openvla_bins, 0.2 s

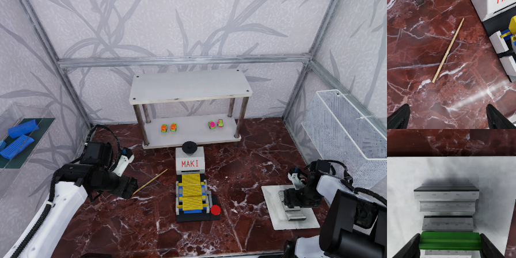R 409 299 812, -1 55 83, 100 -2 2, 63. L -245 194 711, 17 32 93, 93 26 -26, 87. Camera 828, 0 -70 -72

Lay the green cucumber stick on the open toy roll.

128 127 128 128 128 128 150 128 128 128 128 128 128 251
